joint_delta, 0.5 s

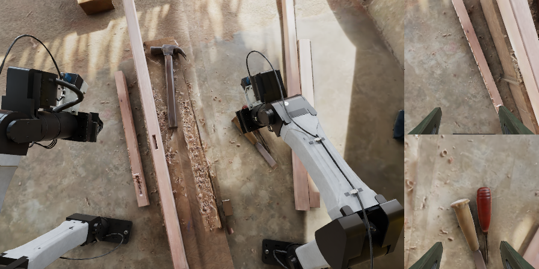R joints 24 111 91 -52 0 -4, 400 -130 116, 29 12 -95, 47 -88 3, 69. L joints -1 78 83 -76 -2 0, 284 312 236, 33 3 -94, -1 -100 -4, 69. Camera 148 -13 771, 26 5 -96, 12 -99 -1

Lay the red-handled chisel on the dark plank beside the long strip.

R461547536500469444501 L539494536458544566501
